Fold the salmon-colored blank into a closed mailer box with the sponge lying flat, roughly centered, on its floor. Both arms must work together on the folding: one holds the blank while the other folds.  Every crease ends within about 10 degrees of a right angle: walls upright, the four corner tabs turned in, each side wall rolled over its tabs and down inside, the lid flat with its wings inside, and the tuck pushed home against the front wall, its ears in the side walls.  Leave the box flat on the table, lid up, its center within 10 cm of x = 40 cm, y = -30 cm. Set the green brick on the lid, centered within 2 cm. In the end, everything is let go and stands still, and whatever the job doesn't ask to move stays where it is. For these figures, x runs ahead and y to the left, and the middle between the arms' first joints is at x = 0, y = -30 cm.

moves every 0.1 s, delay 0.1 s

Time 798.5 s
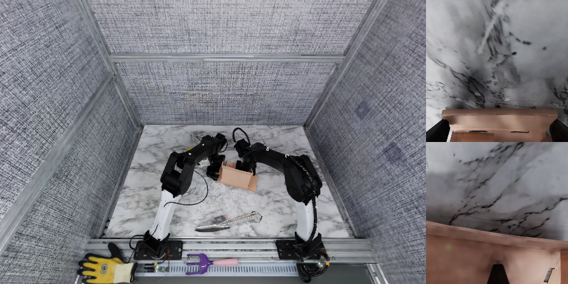C550 R539718369489599506597512480000 L507718373519598493530501595092

R503512491495499498500 L500498499496500501500
R503512491495499498500 L499498499496500501500
R503512491495499498500 L499498499497500501500
R503512491495499498500
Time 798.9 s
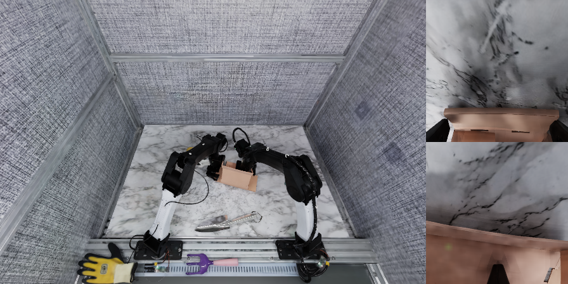C550 R539718369489599506597512480000 L507718373517598491530503595092

R503512491495500498500
R503512491495499498500
R503512491495499498500
R503512491495499498500
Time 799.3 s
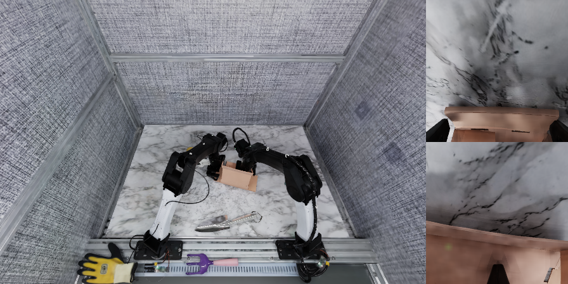C550 R539718369489599506597512480000 L507718373517598490530504595092

R503512491495500498500
R503512491495500498500
R503512491495499498500
R503512491495499498500
R503513491495499498500
R503512491495500498500
R503512491495500498500
R503512491495499498500
R503512491495499498500 L501501499
R503512491495499498500 L501502499501500499500
R503513491495500498500 L500502499502500499500
R503512491495500498500 L500502500503500499500
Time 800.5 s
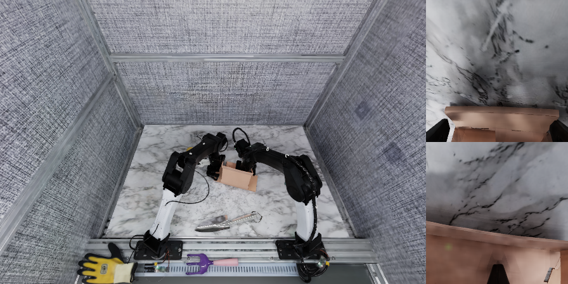C550 R539718369489599506597512480000 L507718373517598490530504595092

R503512491495500498500 L500501500504500498500
R503512491495499498500 L499500500505500499500
R503512491495499498500 L499500500504500499500
R503512491495499498500 L499499501503500500500
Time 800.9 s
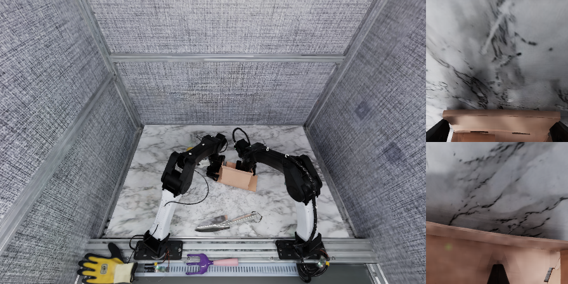C550 R539718369489599506597512480000 L507719372519598492530502595092

R503512491495500498500
R503512491495500498500
R503512491495500498500
R503512491495499498500
R503512491495499498500
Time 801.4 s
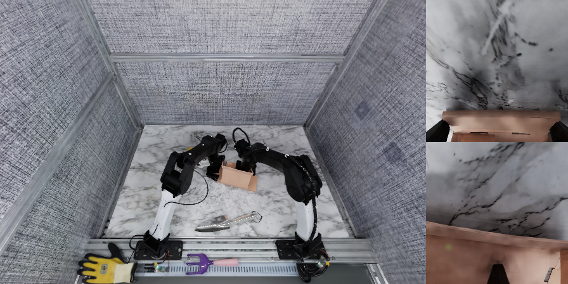C550 R539718369489599506597512480000 L507719372519598493530501595092

R503512491495499498500
R503512491495500498500
R503512491495500498500
R503512491495499498500
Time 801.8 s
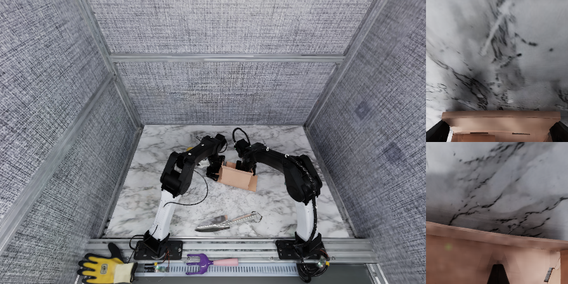C550 R539718369489599506597512480000 L507719372519598493530501595092

R503513491495499498500
R503513491495499498500
R503512491495500498500
R503512491495500498500
R503513491495500498500
R503513491495499498500
R503512491495499498500 L499497500500500498500
R503512491495499498500 L499495500499500496500
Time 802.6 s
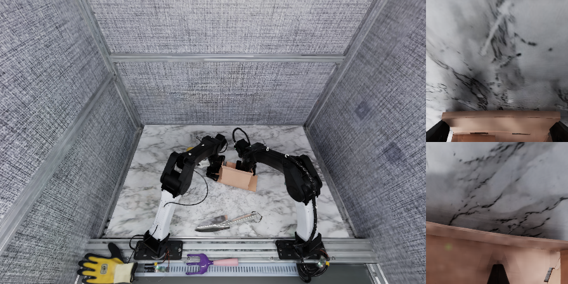C550 R539718369489599506597512480000 L507719372519598493530501595092

R503512491495500498500 L498494501499500495500
R503512491495500498500 L498493502498500494500
R504512492496500498500 L499492501498500492500
R504512492496500498500 L499490502498500491500
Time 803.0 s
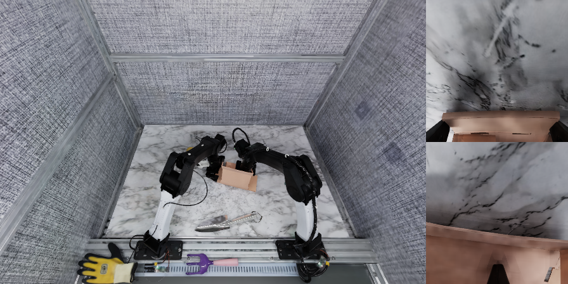C550 R539718369489599506597512481000 L507719372520598493531501595092

R504513492496499498500 L499491502498500492500
R504513492496500498500 L500491503499500494500
R504513492495500498500 L500493503500500495500
R504513492495500498500 L500493503500500496500
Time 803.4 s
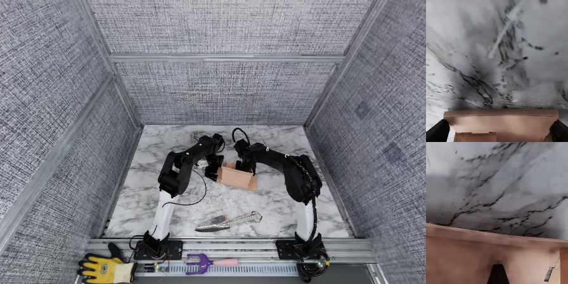C550 R539718369489599506597512481000 L506718372523597491531501595092

R504512492496500498500 L500493503500499496500
R505512492496500498500 L501493504500499496500
R505513492496500498500 L501494504500499497500
R505513492496500498500 L501494504
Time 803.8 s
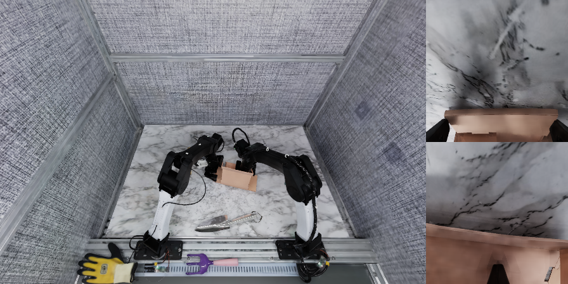C550 R539718369489599506597512481000 L506717372525596490531502595092

R504512492496500498500 L502495503
R504512492496500498500 L502496503
R505512492496500498500 L502496503
R505512492496500498500 L502497503
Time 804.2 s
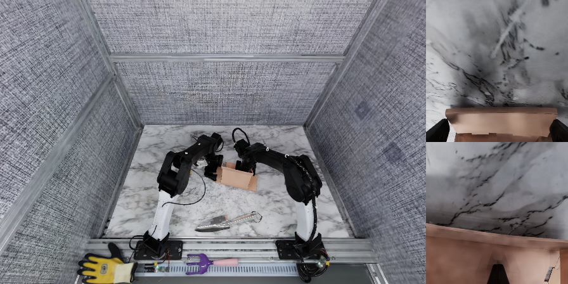C550 R539718369489599506597512481000 L506717372526596490530502595092

R505512492496500498500 L502498503
R504512492496500498500 L502499503
R504512492496500498500 L502499503
R505512492496500498500 L502500503
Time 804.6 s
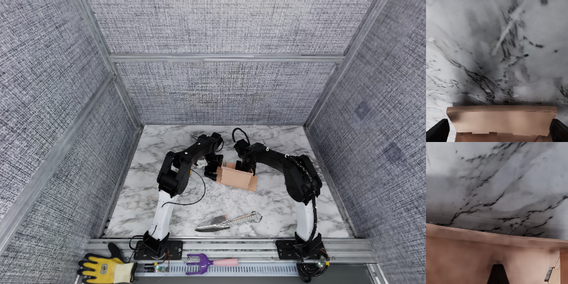C550 R539718369489599506597512481000 L506716371526596489530502595092

R505512492496500498500 L502500504
R505512492496500498500 L502500504
R505512492496500498500 L502500504
R504512492496500498500 L502500504
R504512492496500498500 L501500504
R505512492496500498500 L501500503
R505513492496500498500 L501501502
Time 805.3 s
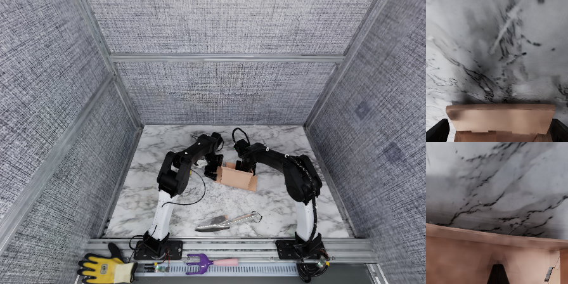C550 R539718369489599506597512481000 L506716372526596490530501595092

R505513492496500498500
R505513492496500498500
R504512492496500498500
R505512492496500498500
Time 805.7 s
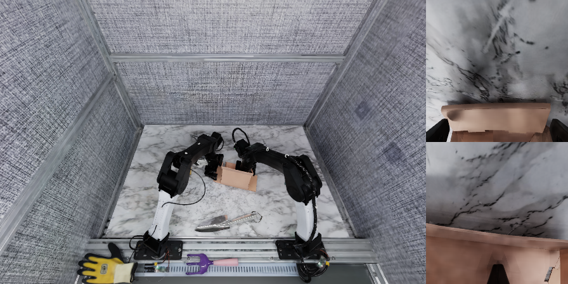C550 R539718369489599506597512481000 L507716373527596491530500595092

R505512492496500498500
R505512492496500498500 L500500499498499503500
R505513492496500498500 L500499498497498505500
R505513492496500498500 L501499498495496508500
R505512492496500498500 L499504495493495510500
R505513492496500498500 L497514491492496510500
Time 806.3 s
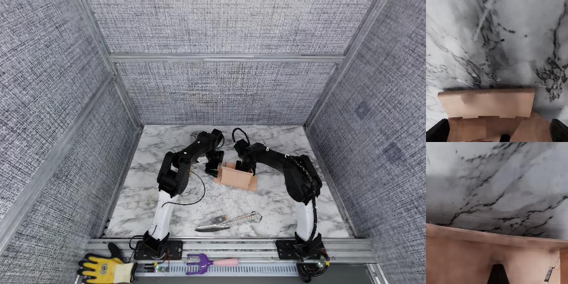C550 R539718369489599506597512481000 L508710376526596495528498596092

R505512492496500498500 L496524487491497509500
R505512492496500498500 L495527487492498508500
R505512492496500498500 L496526490493499506500
R505512492496500498500 L496525491494499506500
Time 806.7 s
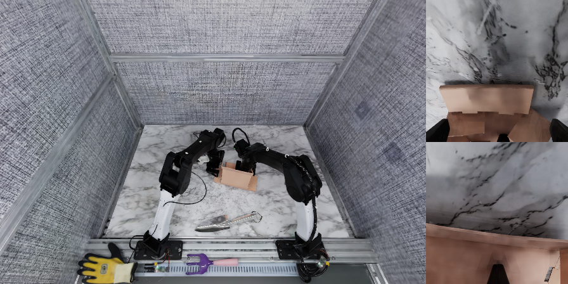C550 R539718369489599506597512481000 L508711375524597493526501596092

R505512492496500498500 L496524491494499506500
R505512492496500498500 L496524491494499506500
R504512492496500498500 L497524491494499505500
R504513492496500498500 L497524491493500505500
R505512492496500498500 L497524491493500505500
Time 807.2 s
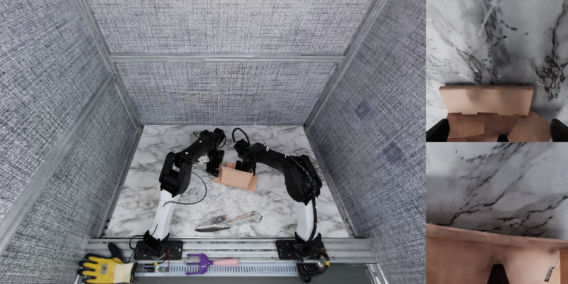C550 R539718369489599506597512481000 L508712375523597492526501597092

R505512492496500498500 L497521491494500505500
R504512492496500498500 L497511493497500503500
R504512492496500498500 L498501496
R505512492496500498500 L498498499
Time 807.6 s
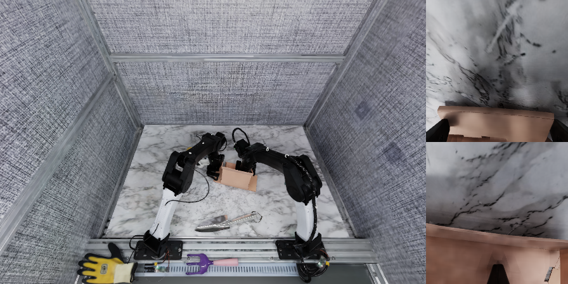C550 R539718369489599506597512481000 L507718372519597487526508596092

R505512492496500498500 L499495501
R505512492496500498500 L500495501
R505513492496500498500 L500496501
R505512492496500498500 L500496501
R504512492496500498500 L500495501
R505512492496500498500 L500496501
R505513492496500498500 L500496501
R504512492496500498500 L500496501
R504512492496500498500 L500495501
R505512492496500498500 L500495501
R505513492496500498500 L500495501
